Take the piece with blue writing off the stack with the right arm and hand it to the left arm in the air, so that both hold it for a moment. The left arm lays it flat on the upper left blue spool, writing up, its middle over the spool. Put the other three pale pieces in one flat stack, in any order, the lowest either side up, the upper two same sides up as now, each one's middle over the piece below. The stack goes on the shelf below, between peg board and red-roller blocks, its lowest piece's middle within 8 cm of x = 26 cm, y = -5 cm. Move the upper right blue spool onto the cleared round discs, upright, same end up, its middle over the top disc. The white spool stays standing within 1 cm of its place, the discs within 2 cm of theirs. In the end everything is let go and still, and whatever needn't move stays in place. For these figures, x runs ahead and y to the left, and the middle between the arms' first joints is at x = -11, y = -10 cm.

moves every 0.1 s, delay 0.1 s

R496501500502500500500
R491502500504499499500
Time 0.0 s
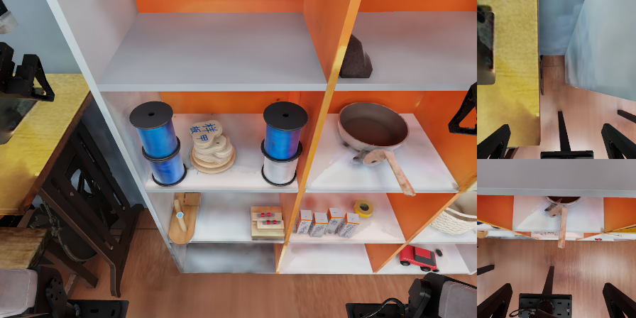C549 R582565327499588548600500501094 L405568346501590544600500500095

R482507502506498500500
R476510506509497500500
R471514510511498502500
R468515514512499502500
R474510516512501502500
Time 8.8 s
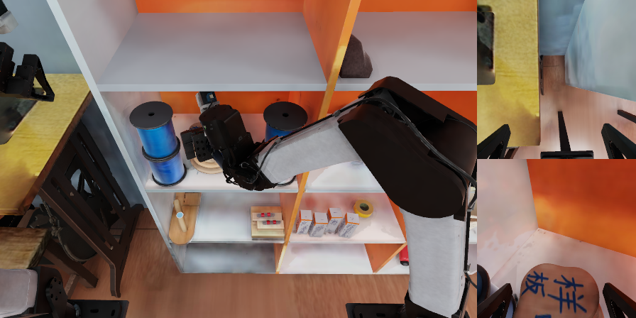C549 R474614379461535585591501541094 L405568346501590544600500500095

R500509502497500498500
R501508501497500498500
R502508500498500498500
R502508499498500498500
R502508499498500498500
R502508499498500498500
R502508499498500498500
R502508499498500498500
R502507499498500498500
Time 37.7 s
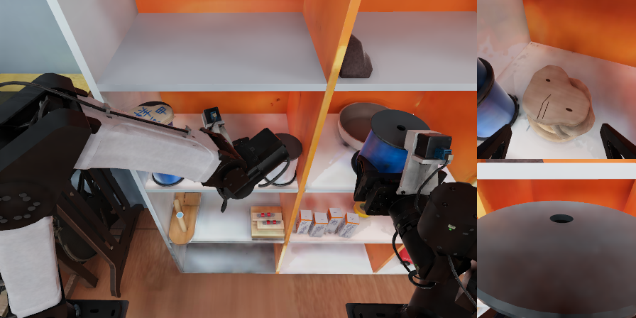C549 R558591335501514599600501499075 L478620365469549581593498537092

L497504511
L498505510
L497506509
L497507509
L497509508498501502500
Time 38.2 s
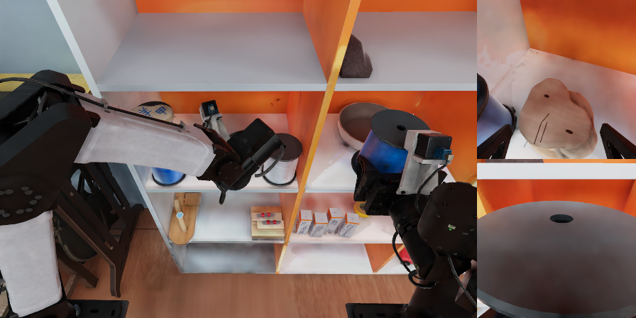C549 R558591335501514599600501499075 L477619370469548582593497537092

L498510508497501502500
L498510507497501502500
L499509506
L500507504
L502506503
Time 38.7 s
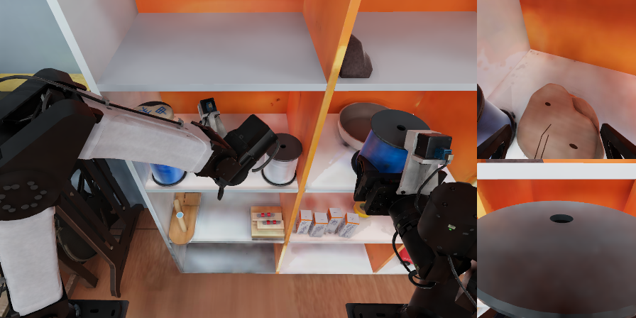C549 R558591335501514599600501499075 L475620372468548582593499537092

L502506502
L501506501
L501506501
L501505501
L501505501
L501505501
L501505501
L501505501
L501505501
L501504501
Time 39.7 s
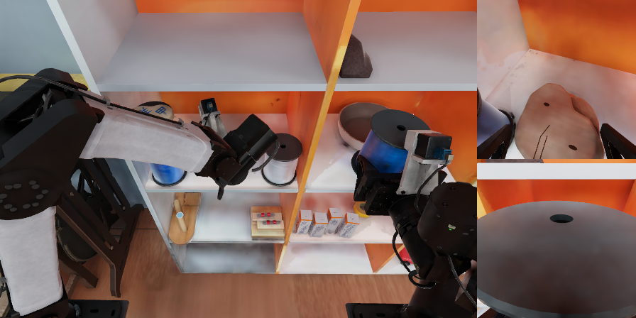C549 R558591335501514599600501499075 L476620372469549581593500536092

L501501501
hold
hold
hold
L501499501501500499460
L500500501501500499460
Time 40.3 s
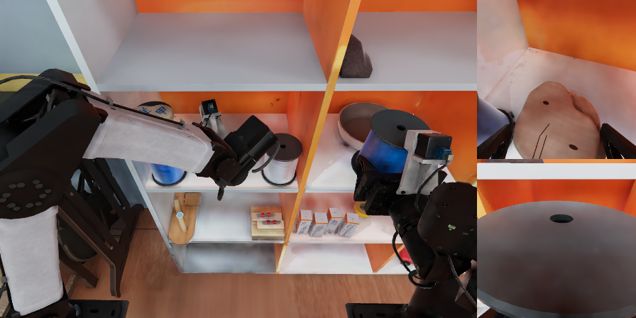C549 R558591335501514599600501499075 L476621373469549581593500536086

L500500501501500499460
L500500501500500500460
L499500500500500500460
L500493499501500499490
L501486499
L504475494503500497490
L507464489505499496490
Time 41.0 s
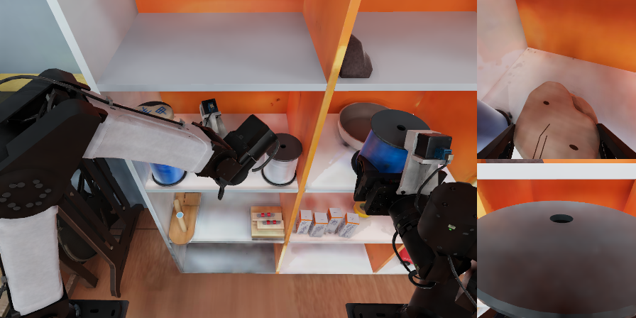C549 R558591335501514599600501499075 L476621373469549581593500536081

L510461477505500496490
L512459468506501495490
L507469458505504497490
L500479455504505499490
L494487461503504501490
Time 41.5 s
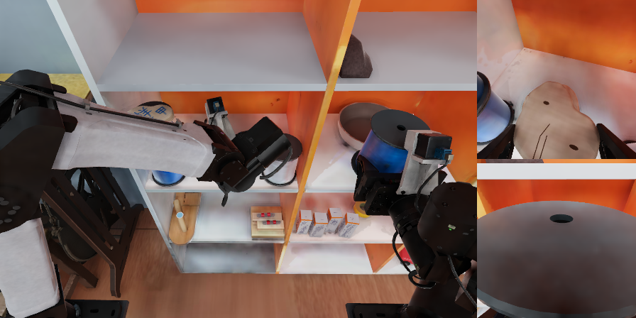C549 R558591335501514599600501499075 L482614363476550583595496530081

L495492461503508501490
L498493460503513500490
L499492464504513499490
L503491465504515497490
L505495464504517496490
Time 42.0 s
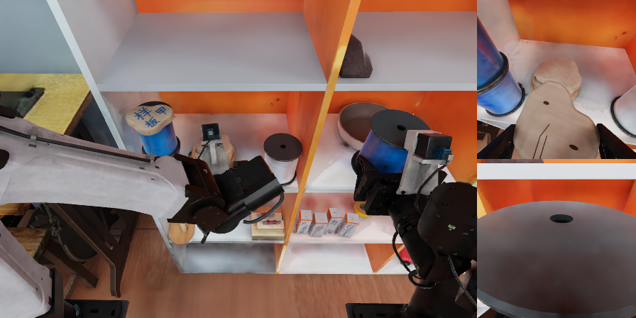C549 R558591335501514599600501499075 L481615347487550586599499515081

L503498469503514497490
L504507474502512498490
L505516480502510497490
L501522482501508498490
L501527486501506498490
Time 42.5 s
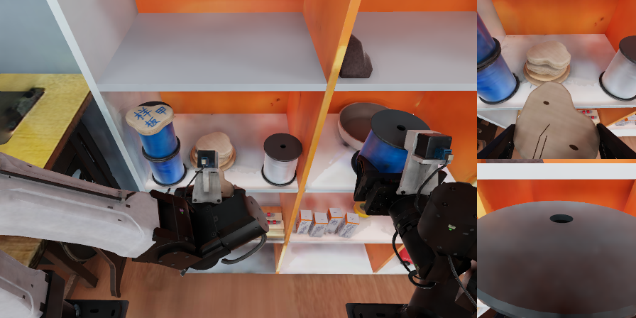C549 R558591335501514599600501499075 L480620336501549587600501499081

L503530491501503497490
L501538493501502498490
L501530494501501497490
L501528495502501495490
L503528496503500493490
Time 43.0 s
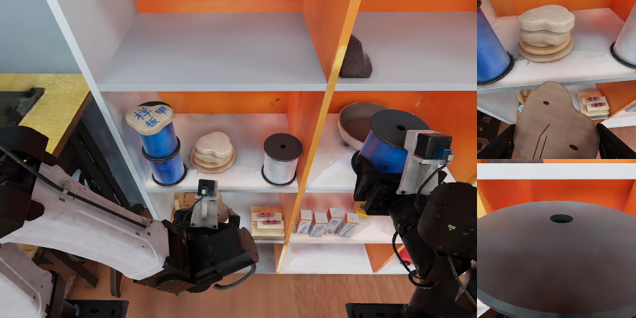C549 R558591335501514599600501499075 L479635333502550587600505495081

L500536496503500494490
L500527496502499495490
L502524498503499493490
L505525499503499492490
L502534499503499493490
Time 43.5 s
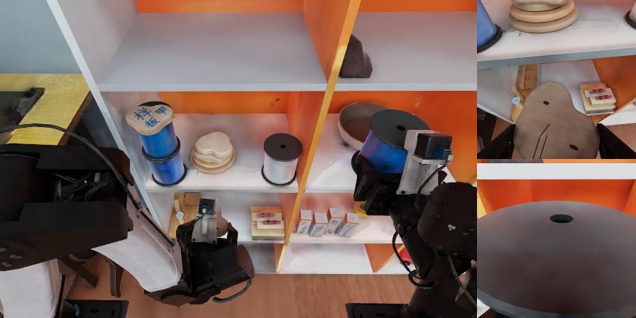C549 R558591335501514599600501499075 L478649332503550586600504494081

L500525499503499495490
L504523501503499493490
L508524504503499492490
L508533506503499493490
L508524505503500494490
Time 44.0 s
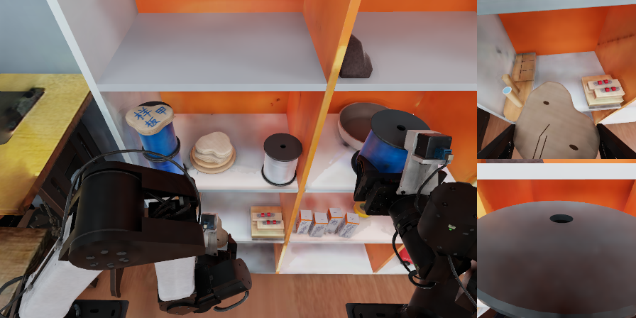C549 R558591335501514599600501499075 L477665332503550586600504494081

L508522508503500494490
L508524511502500494490
L507533513502500495490
L504524509501500497490
L505522512501500497490
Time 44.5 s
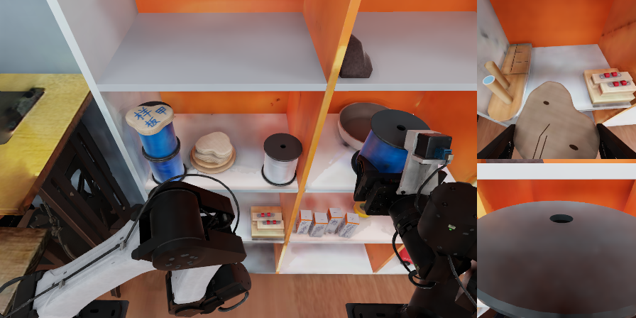C549 R558591335501514599600501499075 L477679335503549587600502495081

L508522517502501496490
L507531521502501497490
L502524514
L504520516
L508519521501502497490
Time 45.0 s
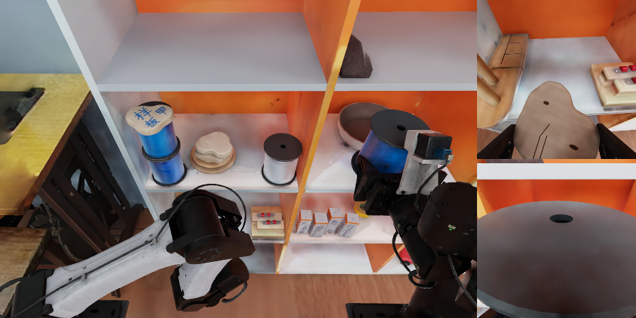C549 R558591335501514599600501499075 L478692341503549587600501496081

L506523524
L503523526
L503518524
L504514522501502500490
L505508515
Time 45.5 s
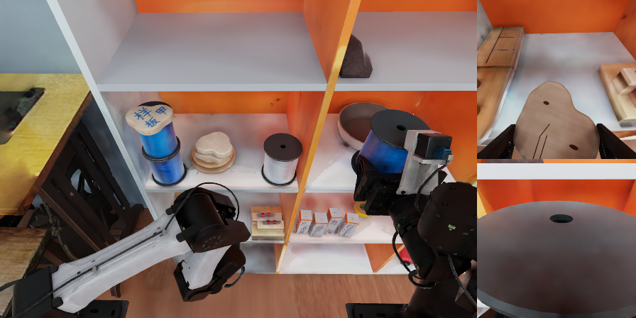C549 R558591335501514599600501499075 L478702352503549587600500497081

L505505512
L504504510
L502505511
L501505509
L501504508500502500490
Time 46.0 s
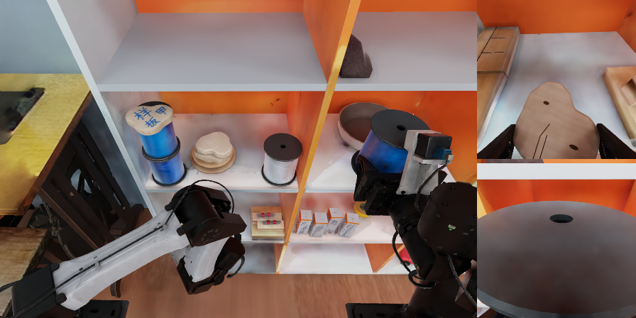C549 R558591335501514599600501499075 L479705357503549587600500496081

L502502505
L502501505
L502502506
L502502506
L501501504
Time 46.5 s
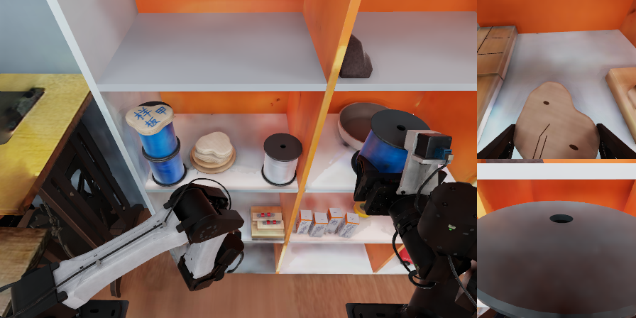C549 R558591335501514599600501499075 L479706360504549587600501495081

hold
hold
hold
L501500501
L501502503501500498490
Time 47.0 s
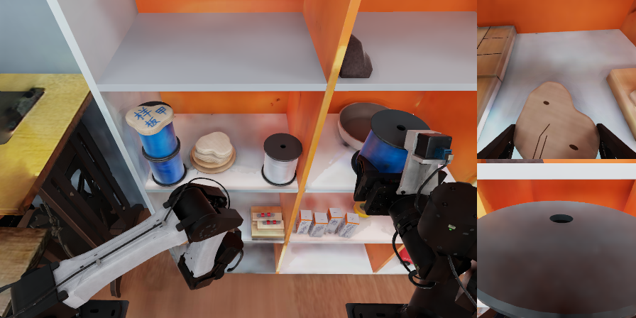C549 R558591335501514599600501499075 L479707361505549587600501494081

L502505507
L502508510
L502509512
L502510511
L501509508
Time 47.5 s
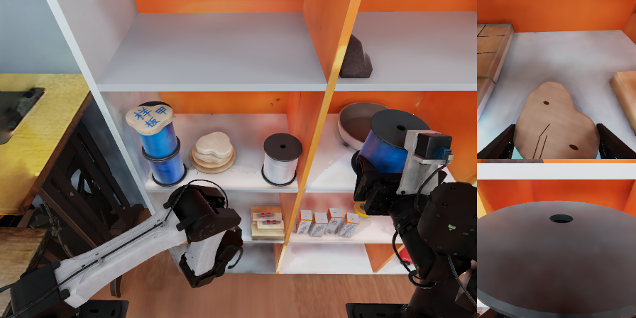C549 R558591335501514599600501499075 L480710364505548587600499495081

L501508505
L501506502
L500505501
L500504501
L499503500
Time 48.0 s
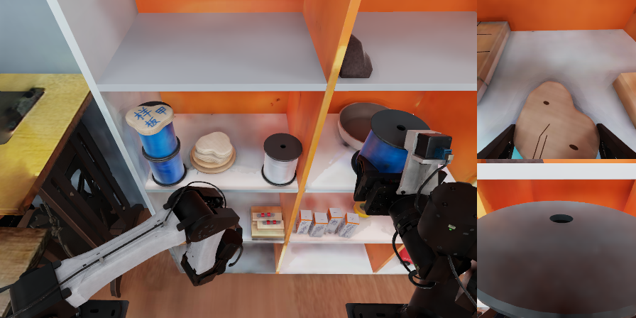C549 R558591335501514599600501499075 L481712366506548588600498494081

L498503500499500501515
L498503499498500501515
L498503499498500501514
L498503499
L498503498
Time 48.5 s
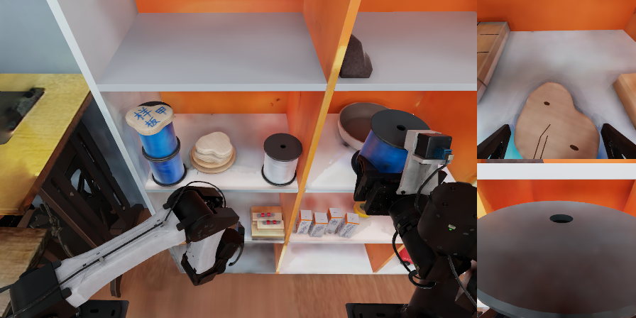C549 R558591335501514599600501499075 L481712366506548588600498494094

L499503498
L502494499500500500500
L506485500501499499500
L508478496502499497500
L512469494504499495500
L513461488504498494500
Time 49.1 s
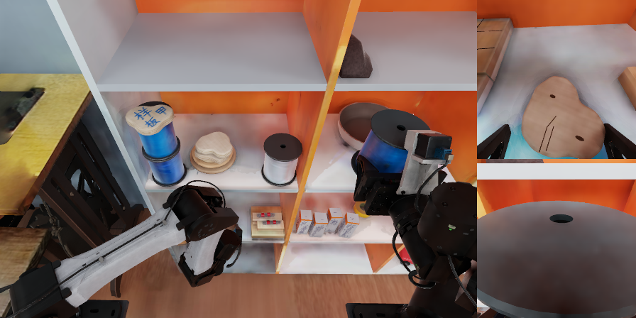C549 R558591335501514599600501499075 L478712364505550587600500494094

L512457481505498494500
L508452474504497494500
L504450469504497495500
L501443468504496496500
L500438468504496496500
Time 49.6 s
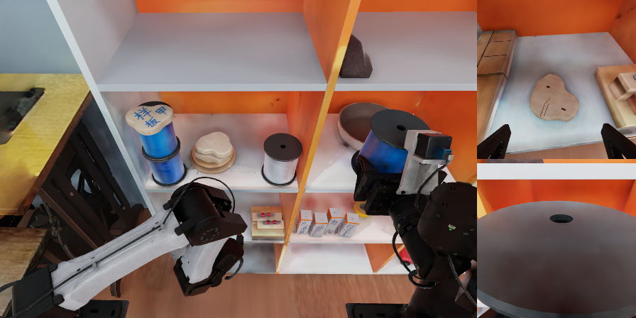C549 R558591335501514599600501499075 L480699353507550587600500492094

L500432472504495496500
L499431476504494497500
L498430483504493498500
L497430488504492499500
L495431492504492501500
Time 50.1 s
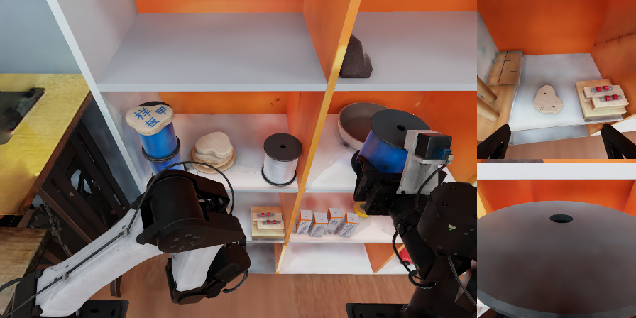C549 R558591335501514599600501499075 L482673342509547588600496493094

L493432493505492503500
L495432495505492503500
L495432496504493504500
L494432499504493505500
L495431501504493506500
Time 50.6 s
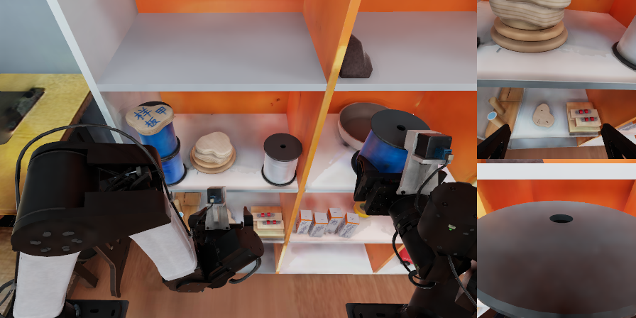C549 R558591335501514599600501499075 L486644341505542591600491499094

L494433504503493506500
L492436506503492507500
L489455510502489510500
L488472513501486512500
L486489520500482511500
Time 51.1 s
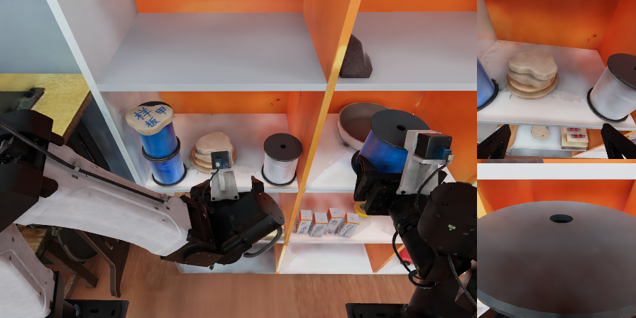C549 R558591335501514599600501499075 L489619346497539592599491507094

L484499523499479509500
L483507525499479508500
L483507523500482506500
L483505518501485505500
L485502514501489504500
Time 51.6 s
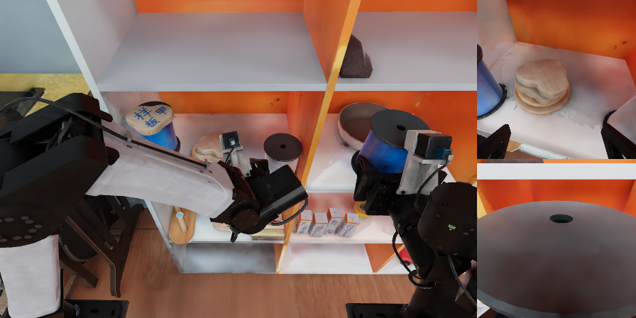C549 R558591335501514599600501499075 L488622355476541588596496528094

L488499512502492503500
L490497510502494503500
L491496509502495503500
L493496509502495503500
L494495506502496503500
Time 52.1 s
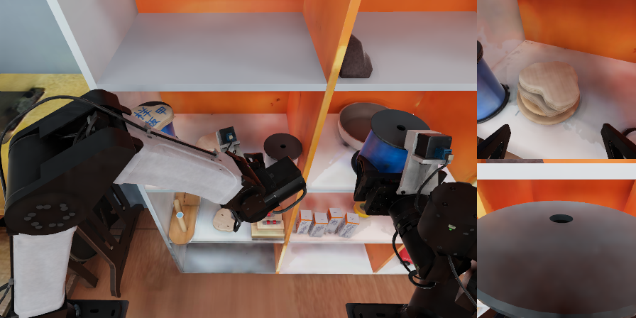C549 R558591335501514599600501499075 L485625360469542585593497536094

L494496506502497503500
L494496505502497503500
L494497506502497503500
L496496505502497503500
L497495503502498503500
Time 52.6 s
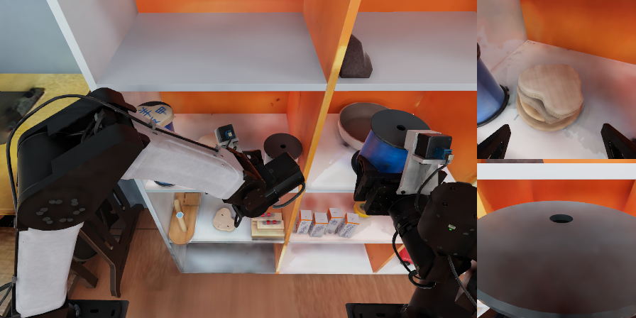C549 R558591335501514599600501499075 L484626362466542584592497538094

L497493502502498502500
L496493501502499503500
L496493500502499503500
L496493500502499503500
L496493500502499503500
L496493500502499503500
L496493500502499503500
L496493500502498503500
L496493500502499503500
L497493500502499502500
L497494500502499502500
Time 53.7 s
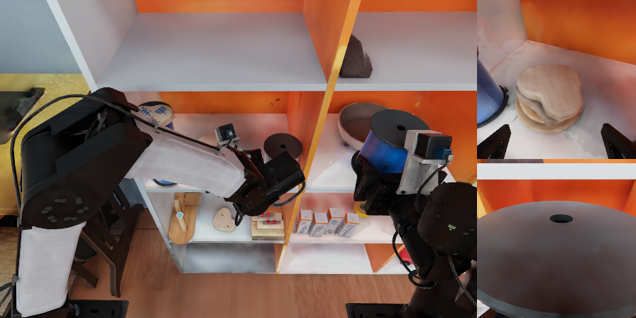C549 R558591335501514599600501499075 L485626363466542584592497539094

L497494500502499502500
L497494500502499502500
L497494500502499502500
L497494500502499502500
L496494500502499502500
L497494500502499502500
L497495500
L498496500
L498496500
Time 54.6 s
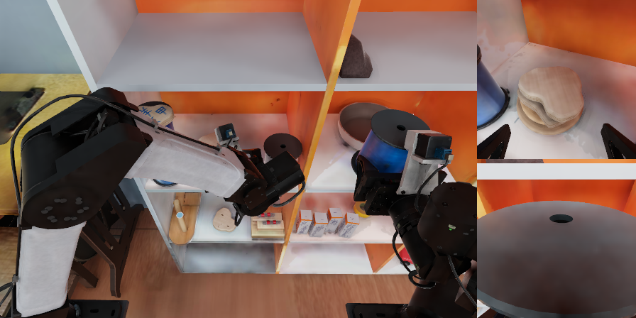C549 R558591335501514599600501499075 L484625363465541584592498539094

L498496500
L498497500
L498497500
L496496503
L493495506501499502500
L490496514
L489496520
L488497523
L491497522
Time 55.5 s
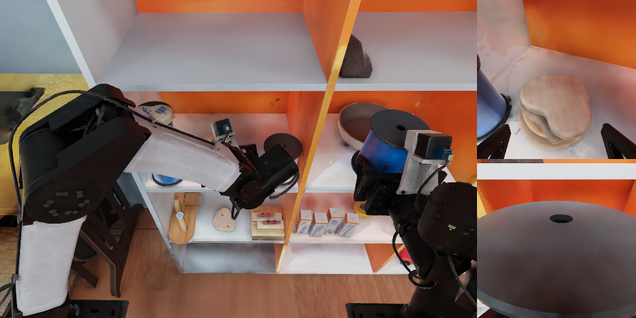C549 R558591335501514599600501499075 L480625369462540584591500541094

L496497515
L499497512
L500499510
L500500509
L499500509
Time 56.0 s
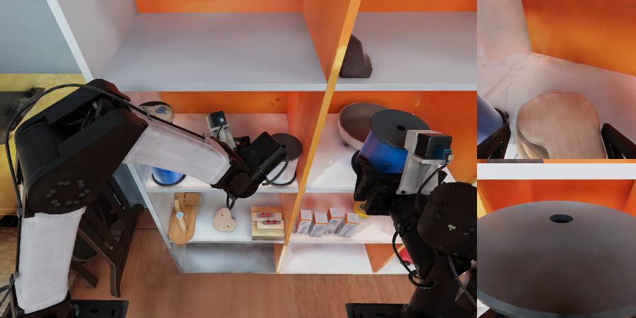C549 R558590335501514599600501499075 L477625374461538584591501542094

L500501508
L500501507
L501501505
L501502504
L501502504
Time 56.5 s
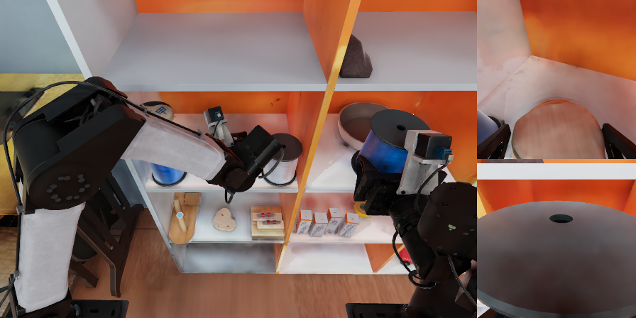C549 R558590335501514599600501499075 L476625377461538584591501541094

L501503503
L501503502
L502503500
L502503499
L502503499
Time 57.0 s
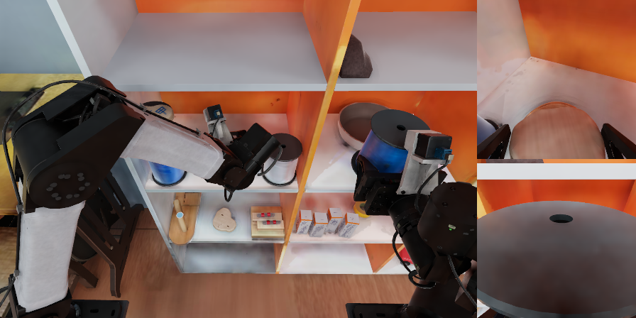C549 R558590335501514599600501499075 L476625378462538584591501541094

L502503499
L502503499
L502503499
L502503499
L502502499
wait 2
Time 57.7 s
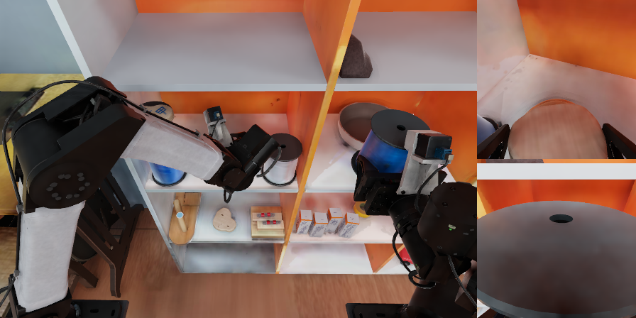C549 R558590335501514599600501499075 L476626378463539584592501540094

L501498500
L500498500
L500498500
L500497500
L500497501
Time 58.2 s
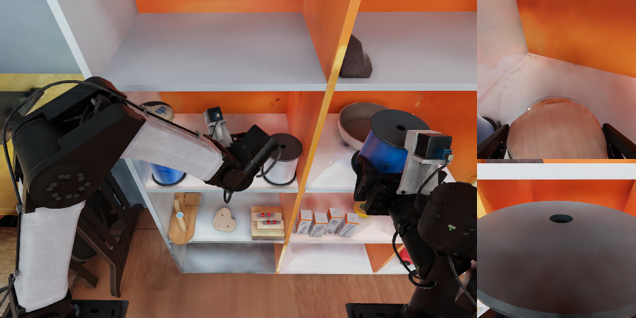C549 R558590335501514599600501499075 L476626378464540584592501540094

L500497501
L500497501
L500497500
L500497500
L500497500
L500497500
L500497500
L500497500
L500497500501499500460
L500497500501499500460
L500497500501499500460
L500497500501500500460
L500497500501500500460
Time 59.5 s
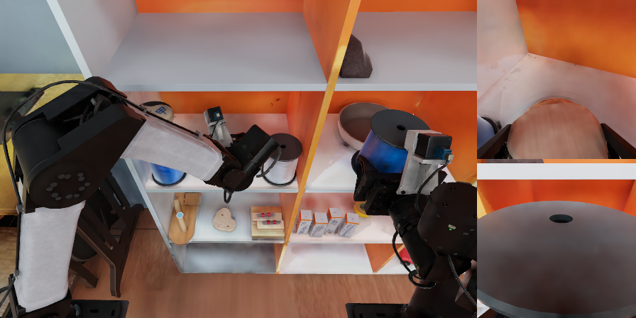C549 R558590335501514599600501499075 L476626378464540584592501540087

L500488500502499499490
L500478499503499498490
L504470494504499497490
L508463489506499496490
L512466478505500497490
L515470468505501498490
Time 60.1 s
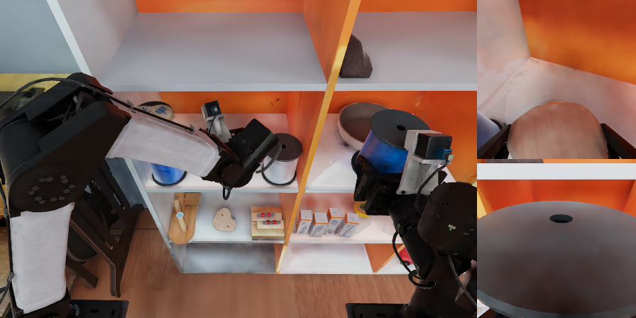C549 R558590335501514599600501499075 L477620375465539585592498539087

L512479460503503500490
L507486457503505501490
L501492463503505501490
L499498462502509502490
L502500461502513501490
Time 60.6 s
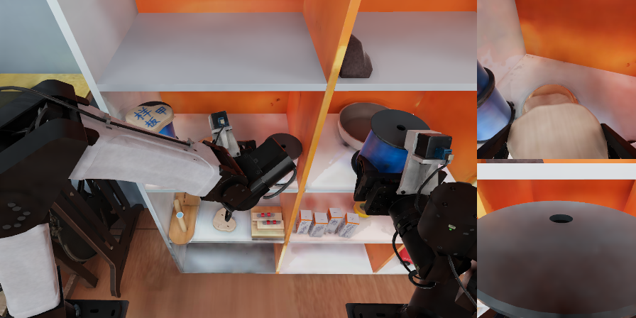C549 R558590335501514599600501499075 L482616361473539588595497531087

L505499465502514499490
L510501465502516498490
L512506466502517497490
L510508472501514498490
L509517479501511499490
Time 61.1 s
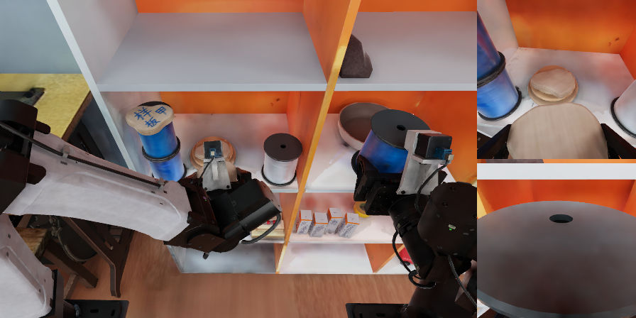C549 R558590335501514599600501499075 L481620346489539591599500512087

L507524486501508499490
L504534485500507501490
L504531488500505502490
L504534491500504500490
L502536494501502497490
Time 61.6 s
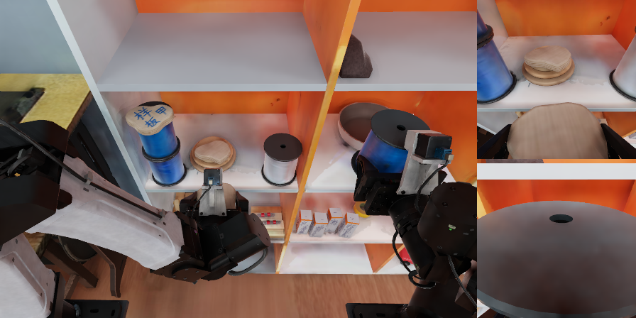C549 R558590335501514599600501499075 L481630340496539592600503503087

L499543494501501497490
L501532495501501497490
L503530496501501496490
L504531497502500494490
L502542497502500496490
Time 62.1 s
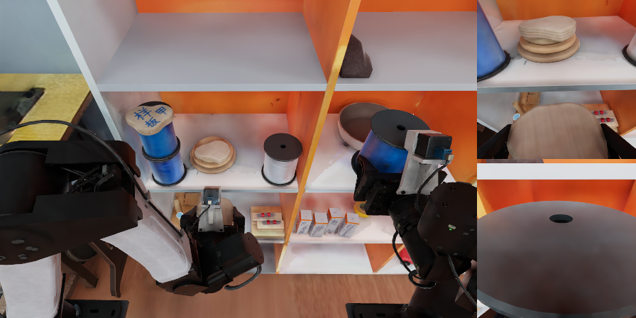C549 R558590335501514599600501499075 L480643339497539592600503502087

L500534496501500497490
L503531499502500495490
L507531501502500494490
L507541502502500495490
L506532501502500496490
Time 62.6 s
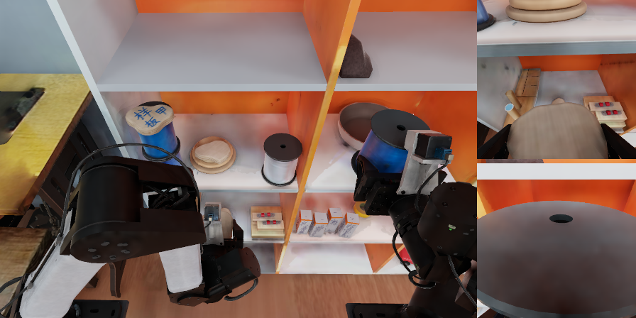C549 R558590335501514599600501499075 L479661338497540592600503502087

L507530504502500495490
L507531508502500495490
L504540510501500497490
L499533508
L500531512
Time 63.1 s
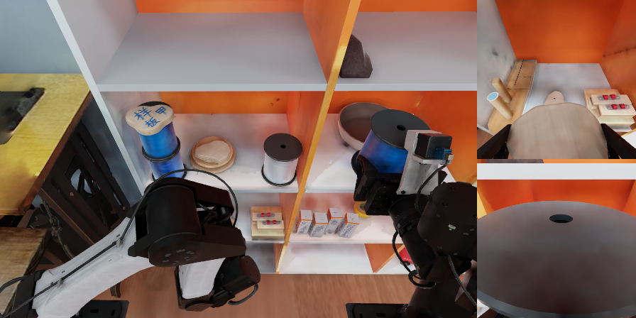C549 R558590335501514599600501499075 L480673340497539592600501503087

L503532516
L503540520
L500531513
L500527515
L503525521
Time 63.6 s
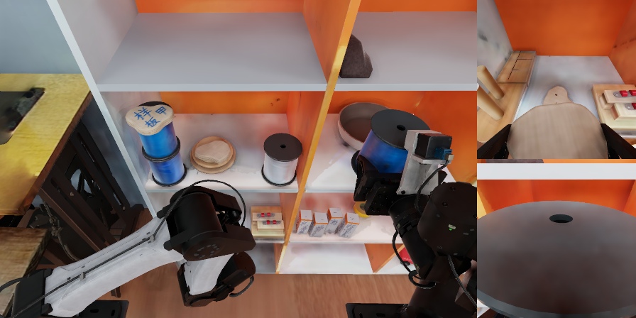C549 R558590335501514599600501499075 L479686346496539592600500504087

L503530525
L498531527
L499527524500503502490
L501522521500504501490
L501516514500504501490
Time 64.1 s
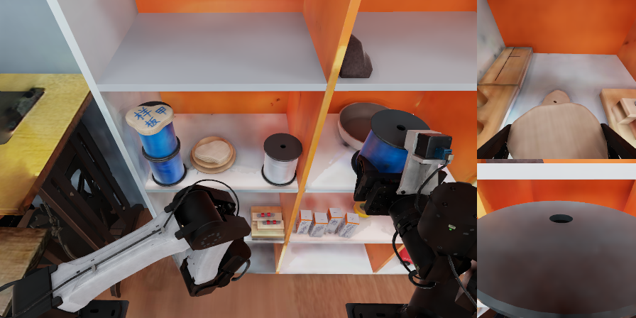C549 R558590335501514599600501499075 L479696358496538592600499505087

L500514511499503501490
L500513509499503501490
L500513509
L498513507
L497513505
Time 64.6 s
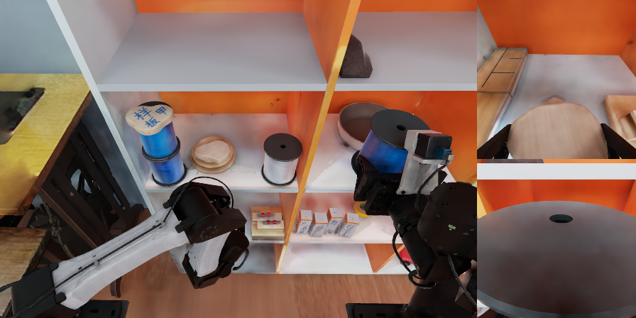C549 R558590335501514599600501499075 L480699364497539592600500503087

L497511503
L498511503
L498511503
L498511504
L497510502
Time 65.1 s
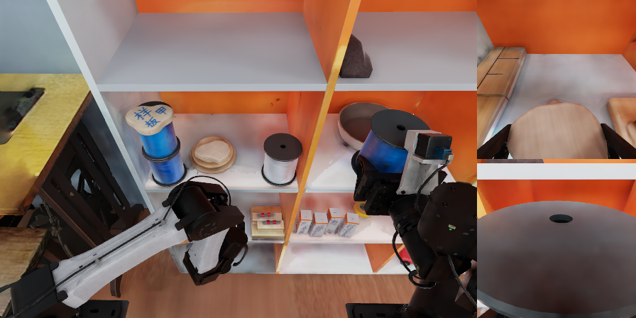C549 R558590335501514599600501499075 L480700366497539592600500503087

L496509499
L497508497
L497508496
L497508497
L497508497
L497508497
L497508497
L497507497
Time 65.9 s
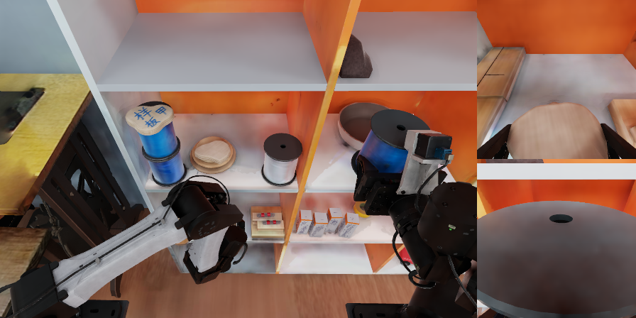C549 R558590335501514599600501499075 L480701367498539592600500502087

L497506497
L498503498
L500500500
hold
hold
